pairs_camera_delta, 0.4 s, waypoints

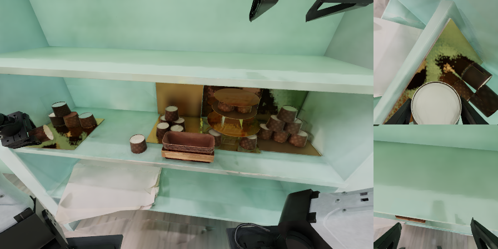R 155 -178 240, -4 -1 100, 100 -2 4, 92. L -552 41 550, -12 34 93, -50 -84 24, 58. Camera 402, 2 -83 -56

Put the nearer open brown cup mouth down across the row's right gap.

R: position x=+0 y=+0 z=+0 rotation rx=+0.1 ry=+0.0 rz=+0.1 | L: position x=+14 y=-28 z=-16 rotation rx=+9.9 ry=-1.0 rz=+12.7 grip=-1
